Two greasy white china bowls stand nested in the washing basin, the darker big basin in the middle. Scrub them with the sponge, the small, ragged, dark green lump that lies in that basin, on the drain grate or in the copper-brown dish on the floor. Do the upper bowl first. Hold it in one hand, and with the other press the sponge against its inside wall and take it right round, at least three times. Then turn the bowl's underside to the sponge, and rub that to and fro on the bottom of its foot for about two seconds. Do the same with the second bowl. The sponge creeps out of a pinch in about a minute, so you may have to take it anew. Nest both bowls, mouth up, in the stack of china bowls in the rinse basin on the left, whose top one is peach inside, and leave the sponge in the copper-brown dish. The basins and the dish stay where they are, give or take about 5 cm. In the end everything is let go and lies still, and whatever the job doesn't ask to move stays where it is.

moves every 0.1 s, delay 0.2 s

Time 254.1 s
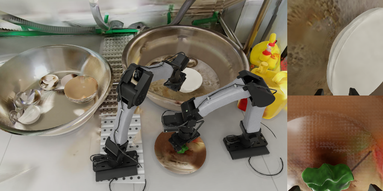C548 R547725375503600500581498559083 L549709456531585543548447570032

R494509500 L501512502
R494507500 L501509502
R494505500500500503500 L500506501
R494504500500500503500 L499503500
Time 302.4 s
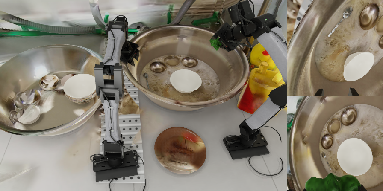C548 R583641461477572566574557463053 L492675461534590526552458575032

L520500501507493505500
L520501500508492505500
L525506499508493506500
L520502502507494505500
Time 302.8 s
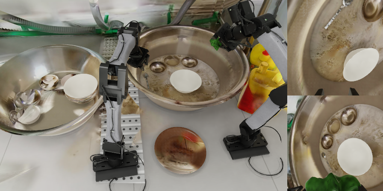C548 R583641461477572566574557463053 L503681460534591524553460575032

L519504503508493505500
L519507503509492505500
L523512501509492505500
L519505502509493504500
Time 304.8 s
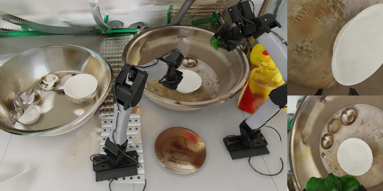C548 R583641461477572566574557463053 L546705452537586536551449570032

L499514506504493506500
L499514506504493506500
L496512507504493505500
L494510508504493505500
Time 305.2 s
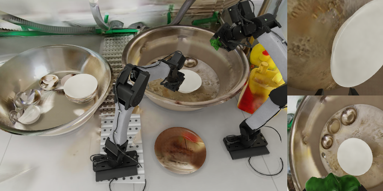C548 R583641461477572566574557463053 L548707452537585537550448569032

L493508508504493506500
L493507508504494506500
L493507507504494506500
L493507507504494506500
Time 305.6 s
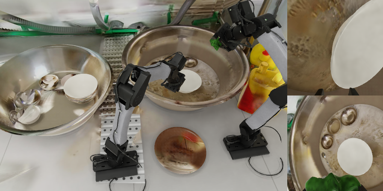C548 R583641461477572566574557463053 L549708452537585537550448569032

L493506506503494505500
L493504505502495504500
L493503504502497503500
L495501503501498502500
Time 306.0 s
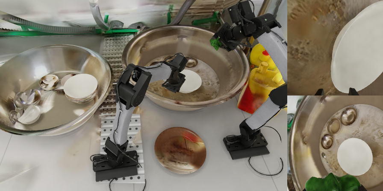C548 R583641461477572566574557463053 L548709453534585540549448570032

L497501501
hold
hold
hold
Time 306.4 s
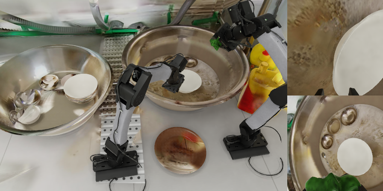C548 R583641461477572566574557463053 L547710454531585542549448570032

L502506501
L503511502
L504514503
L504512502
L504508503
L504506503
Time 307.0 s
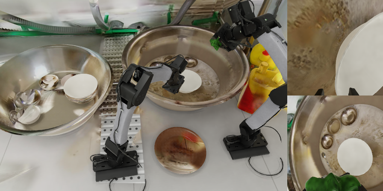C548 R583641461477572566574557463053 L547713454530586541549449571032

L505507504
L505508504
L505509504
L504505504
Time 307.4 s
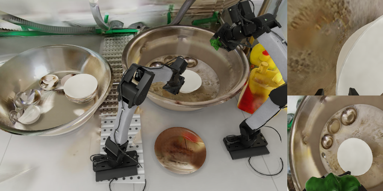C548 R583641461477572566574557463053 L548715455530586541549449571032

L504501503
L503498502
L503498502
L503498502
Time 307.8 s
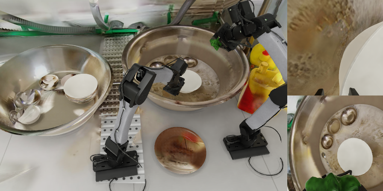C548 R583641461477572566574557463053 L549718456530586541549449571032

L502498502
L502498501
L502498501
L502499501
L502499501
L502499501
L502498501
L502497501
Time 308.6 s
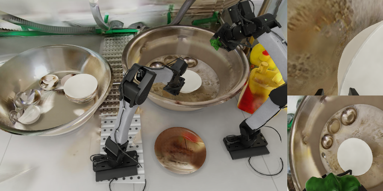C548 R583641461477572566574557463053 L549718456530586541549449571032

L502497501
L501497501
L502497501
L501497501
L501498500
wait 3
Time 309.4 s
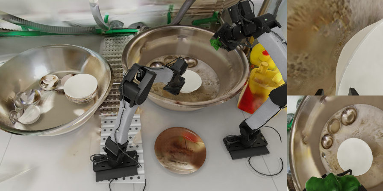C548 R583641461477572566574557463053 L549717457530586542549448570032

R496502500499499499500 L500500499500500500468
R492504500499499498500 L500500499500500500468
R487506500499498497500 L500500499500500500488
R486508502499499495500 L500500499500500500495
R486511505499500494500 L500500499500500500495
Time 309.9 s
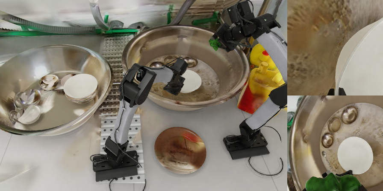C548 R581641460476572565574557465053 L549717457530586542548448571006

R486513507499501493500 L500500499500500500495
R486513508499502493500 L500489500
R486512508499502493500 L501478501
R485511509500502493500 L500466499505499501495
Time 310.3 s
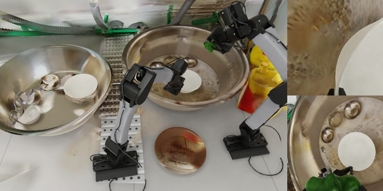C548 R575643458475573563578554468053 L549717457530586542548448571006

R485509508500501493500 L499455499512497500495
R484508508501501493500 L498445499519495500495
R484508508501501493500 L495433499525494499495
R484510507500501493500 L493424504530492498495
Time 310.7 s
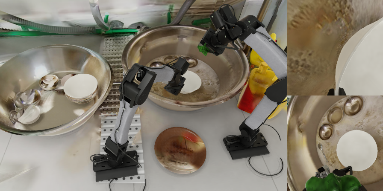C548 R569647458477576561582549470053 L549716454527587541550451571006

R484510508500501493500 L492419510534490496495
R484510507500502492500 L492418514537488495495
R484510507500502492500 L493418514539488494495
R491508507501502493500 L495429516532489493495
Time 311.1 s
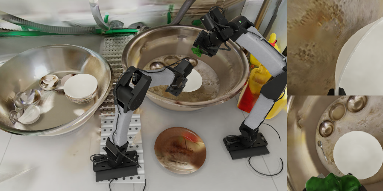C548 R562649458479577560585545473053 L547706449522581554553444564006

R493509507500502494500 L494430516532489492495
R495508507501502494500 L493430516531489492495
R492508506500502494500 L492431513531490493495
R494508506500502494500 L494434513527491492495
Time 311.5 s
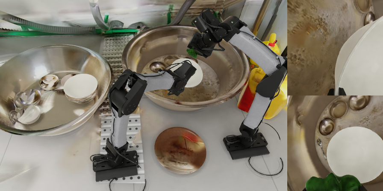C548 R558651459480578559587542474053 L546698448518570569551433554006

R495507507501503494500 L495434513526492491495
R498506507501503495500 L493437512525492491495
R497506506501503495500 L493439510524492492495
R497506507500502495500 L493440510523492492495
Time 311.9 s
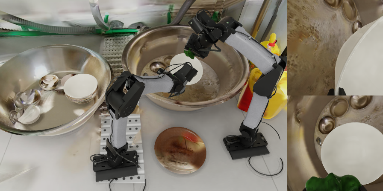C548 R555653458481579559588540475053 L546693448515561578550428547006

R497506507500502495500 L494440510523493492495
R497506506500502495500 L492440509523493491495
R497507505500502495500 L491440508523492491495
R499506505501502495500 L492442508521492491495
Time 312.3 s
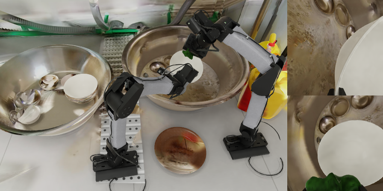C548 R553653459482579559589539476053 L545690448514555582551425542006

R500506506501503495500 L494444508519493490495
R502505507501503495500 L493448508517494490495
R502505507501503496500 L493450508516494490495
R502505507501503496500 L493451508515494490495
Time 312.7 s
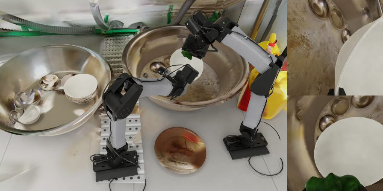C548 R552654458482579559589538476053 L545687449512551585551423538006

R502505507501503496500 L493451508515494490495
R501504506500503496500 L494454507514494491495
R501503503500502498500 L496463507512495492495
R502501501 L499477506508496494495
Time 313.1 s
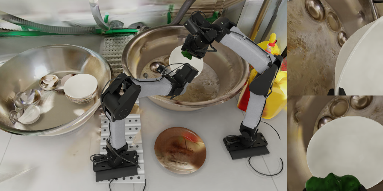C548 R552654459484579559590536475053 L544682449512546588549420535006

R502500499 L502490504505498496495
R502500499 L503498502
R502500499 L503501501
L503503500
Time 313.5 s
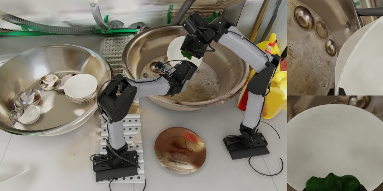C548 R552655460486579560590535474053 L543674451510537592542414530006

L502505499
L502505499
L502505499
L501505499
L501505500
L501505500
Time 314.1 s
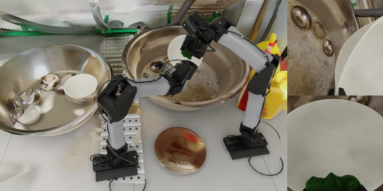C548 R552655460487579559590535474053 L543673451511536593541413529006

L501504500
L501504500
R500498499 L501504500
R500498499 L501504500
L501503500
L501503500
L501503500
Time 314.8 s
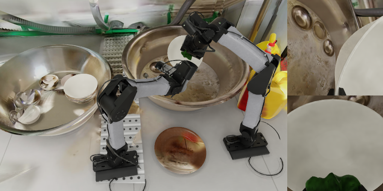C548 R553655460487580559590534474053 L543674451511536593541414529006

L501502500
L500502500
L500502500
hold
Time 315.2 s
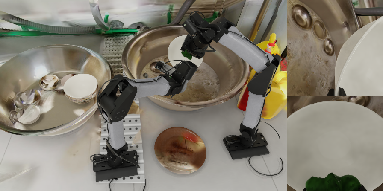C548 R553655460487579559590535474053 L543674451511537592542414529006

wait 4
R499508513501500500500
R498515526501501499500
R495521537502501499500
R494515534503500500500
R500522534502501496500
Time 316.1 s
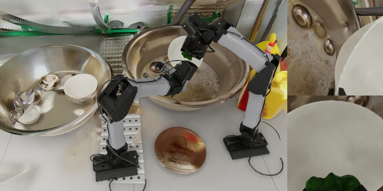C548 R554657462488580559590534473053 L544674451511537592542414529006

R507528534501502493500
R515530537501503491500
R522532527500504490500
R527532515498505489500
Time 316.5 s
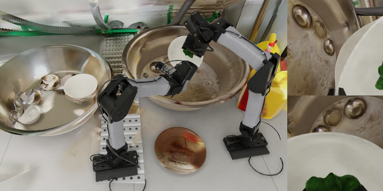C548 R557660470491579561590533470053 L544674451511537592542414529006

R528529506498505489500
R523524494496502492500 L499497501
R521522484493501494500 L498489502503498497495
R517518485493500495500 L496486504504496496495
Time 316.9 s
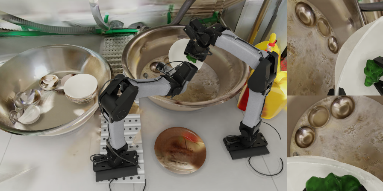C548 R563671472499582557591524466053 L544678450513541591546417531006

R505523479491498498500 L494485505504496496495
R495528474489497500500 L493485506504495496495
R491530471488496501500 L494485506504495496495
R481529471488496502500 L494484506505496495495
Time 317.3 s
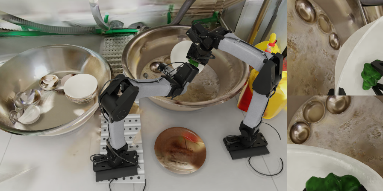C548 R565674468497584555591525467053 L546679449514542590547417531006

R470528472489496505500 L495484506505496495495
R470526474490496504500 L496484506505496495495
R466520484492495506500 L499485505504498494495
R461515492494494507500 L502486503503499494495
